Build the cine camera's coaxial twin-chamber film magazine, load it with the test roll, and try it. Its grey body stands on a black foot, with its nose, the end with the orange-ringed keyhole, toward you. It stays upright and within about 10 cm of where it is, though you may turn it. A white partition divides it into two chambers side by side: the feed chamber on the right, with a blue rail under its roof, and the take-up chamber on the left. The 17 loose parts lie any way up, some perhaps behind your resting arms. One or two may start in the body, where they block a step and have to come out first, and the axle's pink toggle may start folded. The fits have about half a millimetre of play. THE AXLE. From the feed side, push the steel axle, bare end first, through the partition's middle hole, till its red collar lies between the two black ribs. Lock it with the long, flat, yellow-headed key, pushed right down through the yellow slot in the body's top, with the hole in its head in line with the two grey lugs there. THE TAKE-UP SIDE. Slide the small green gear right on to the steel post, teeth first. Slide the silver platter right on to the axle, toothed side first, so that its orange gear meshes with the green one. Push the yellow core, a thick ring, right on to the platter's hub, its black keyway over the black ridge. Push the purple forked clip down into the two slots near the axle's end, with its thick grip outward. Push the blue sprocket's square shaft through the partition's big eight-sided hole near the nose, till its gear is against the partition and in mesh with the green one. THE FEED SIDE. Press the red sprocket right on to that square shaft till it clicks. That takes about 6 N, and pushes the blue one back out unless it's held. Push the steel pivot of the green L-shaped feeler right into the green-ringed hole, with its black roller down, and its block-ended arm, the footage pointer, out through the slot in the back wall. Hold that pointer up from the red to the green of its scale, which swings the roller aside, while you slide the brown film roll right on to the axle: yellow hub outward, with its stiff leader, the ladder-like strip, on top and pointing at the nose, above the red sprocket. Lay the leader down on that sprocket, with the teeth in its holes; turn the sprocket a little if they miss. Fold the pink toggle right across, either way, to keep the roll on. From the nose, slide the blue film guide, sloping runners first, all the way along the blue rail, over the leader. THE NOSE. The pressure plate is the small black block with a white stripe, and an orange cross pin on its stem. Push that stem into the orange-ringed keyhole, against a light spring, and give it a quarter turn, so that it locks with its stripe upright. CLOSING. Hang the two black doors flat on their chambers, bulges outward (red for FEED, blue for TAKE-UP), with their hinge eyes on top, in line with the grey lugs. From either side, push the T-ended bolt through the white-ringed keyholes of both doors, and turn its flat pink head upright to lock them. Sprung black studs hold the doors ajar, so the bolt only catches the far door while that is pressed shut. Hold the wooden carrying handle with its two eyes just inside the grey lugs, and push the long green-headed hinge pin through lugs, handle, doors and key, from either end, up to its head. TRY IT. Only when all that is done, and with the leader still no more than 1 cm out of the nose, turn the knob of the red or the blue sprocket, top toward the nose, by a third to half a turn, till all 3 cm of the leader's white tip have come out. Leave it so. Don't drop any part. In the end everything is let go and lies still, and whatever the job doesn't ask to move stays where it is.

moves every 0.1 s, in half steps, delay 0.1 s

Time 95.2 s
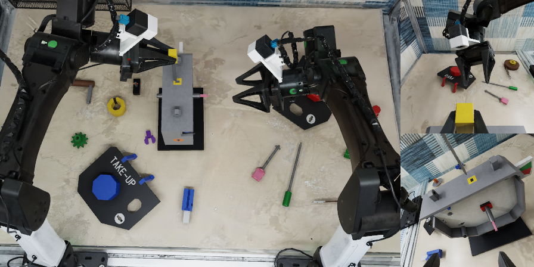C572 R519699333408540504521539590057 L486669338596528502501500400014

R475484460532514467500 L501504502
R482474468537522471500 L501506502
R489478478538526473500 L501508504
R496480484537532479500 L501506504
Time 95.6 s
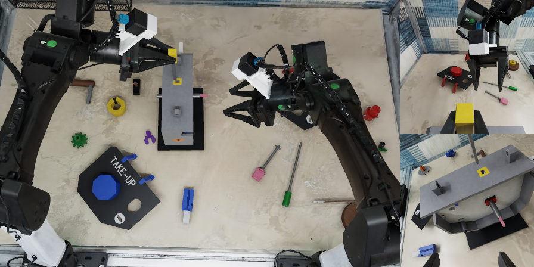C572 R515697325416552515531522593057 L486669338596528502501500400014

R498476491538536483500 L501506502
R503468495538538489500 L501506502
R505458497539540494500 L501508502
R507462506532532498500 L501506502
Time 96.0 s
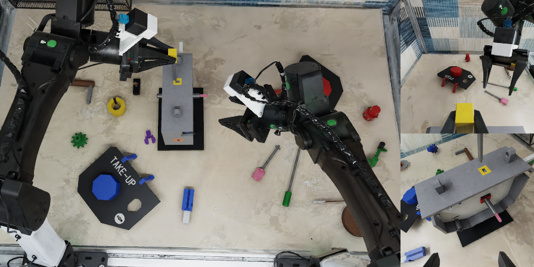C572 R514695321424555535545505589057 L486669338596528501501500400014

R507472512522522502500 L501506502
R508482517514514502500 L499504502
R506492510508508500500
R503494503508506502500
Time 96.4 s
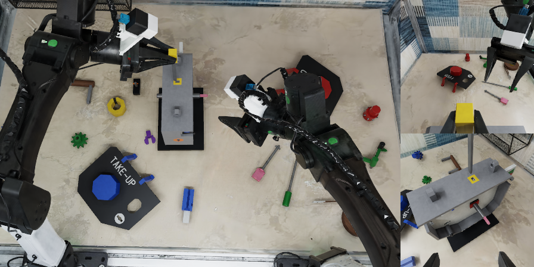C572 R515692322428553544552499586057 L486669338596528501501500400014

R502492501508504502500
R501492498506502502500
R499486498506500502500
R499488498
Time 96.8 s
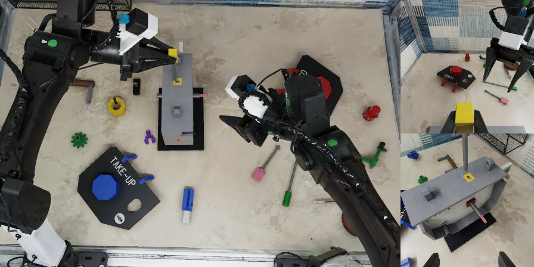C572 R515692322429552547554498584057 L486669338596528501501500400014

R499494498
hold
hold
hold
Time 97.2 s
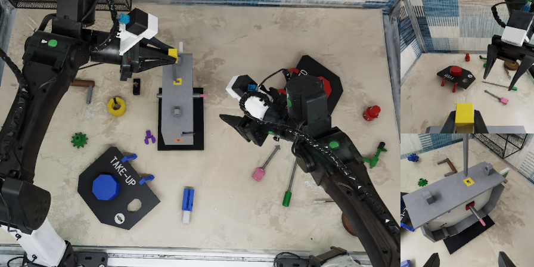C572 R515691322428551548553497584057 L486670338596528501501500400014

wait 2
L504506501500502500490
L508510500500506500490
L508508500
L510506501501506498490
L511500497502508499490
L510492494503508497490
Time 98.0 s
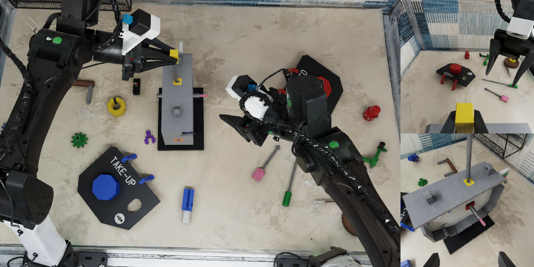C572 R515691322428551548553497584057 L486673340596529500500499400014

L508492494501506496490
L506492491
L507494489
L507494489
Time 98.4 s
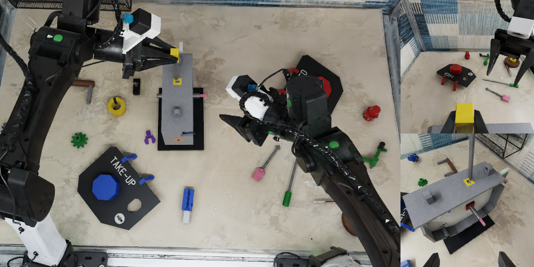C572 R515691322428551547553497584057 L487673340596529499499500400014

L507494489
L505494491
L504494493
L504496493
L503496495
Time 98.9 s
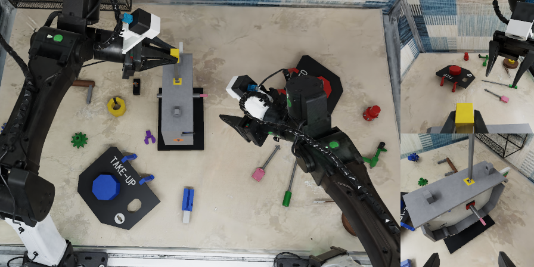C572 R515691322428551547553497584057 L487672340596527498498500400014

L501498496
L501496498
L499496498
L501496498
L499496498
L499496498
L499496498
L498496499
L501494498
L498494499
L496498501
L493504502
L493508504502498501490
L493512502
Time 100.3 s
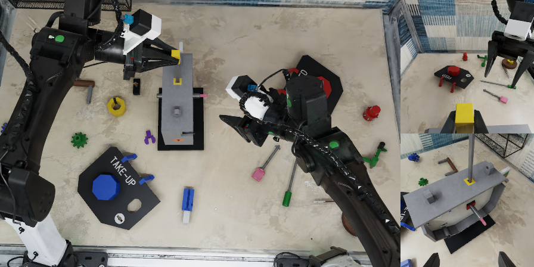C572 R515691322428551547553497585057 L487673339596527498498499400014

L496508501
L496502501
L495502503
L495502503
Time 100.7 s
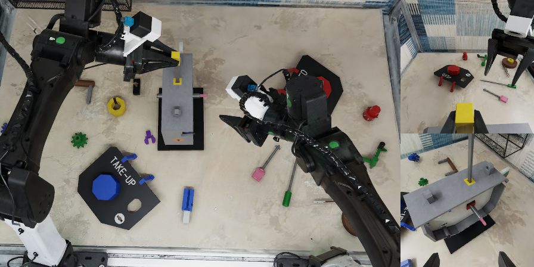C572 R515691322428551547553497585057 L487674339596527498498499400014

L495502503
L495502503
L495502503
L498502501
L498502501
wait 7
L502506501
L504512499501502502490
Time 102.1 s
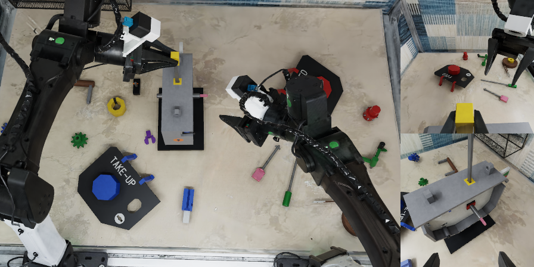C572 R515691322428551547553497585057 L487674339596527498498499400014

L507514498
L507514498
L506516500
L504514499
